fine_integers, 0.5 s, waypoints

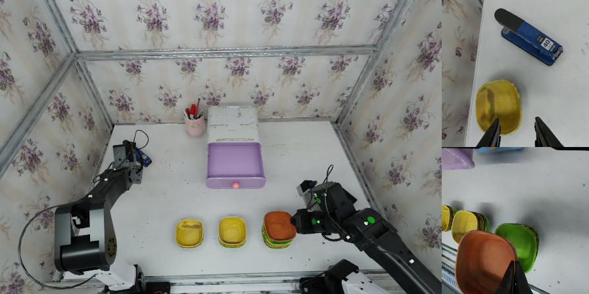R 168 -186 153, 39 39 -84, 15 -92 -36, 3. L 397 395 97, 57 33 -76, 9 -94 -34, 39. Camera -129 51 877, 64 -2 -77, -3 -100 0
16825,-18632,15315,-26834,-1032,-5876,330,39718,39550,9715,-26501,236,-8519,3925

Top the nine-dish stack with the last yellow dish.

16937,-18861,15041,-26865,-998,-6209,0,40392,39898,7805,-26425,280,-9101,4040
